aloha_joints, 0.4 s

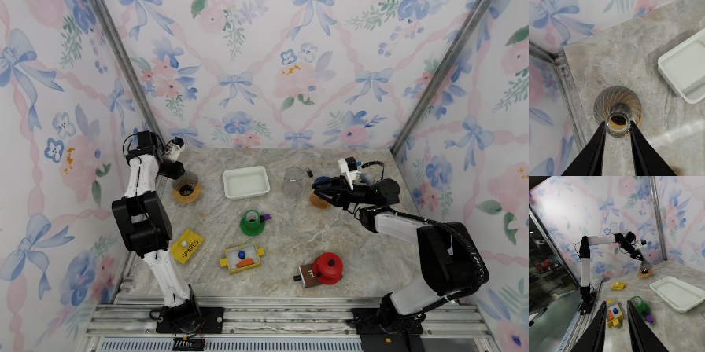R joints 11 93 44 74 -75 44, 308 -82 283, 5 99 10, 94 -1 -35, 28. L joints 19 116 103 -49 18 35, 488 417 153, 52 -16 -84, -36 -93 -5, 30. Camera -120 83 879, 63 0 -78, 0 -100 1
[0.336, 2.017, 1.797, -0.848, 0.323, 0.617, 0.33, 0.192, 1.616, 0.764, 1.289, -1.311, 0.772, 0.30]

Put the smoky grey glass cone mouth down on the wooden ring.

[0.345, 2.021, 1.803, -0.911, 0.323, 0.613, 0.00, 0.192, 1.616, 0.764, 1.289, -1.311, 0.771, 0.30]
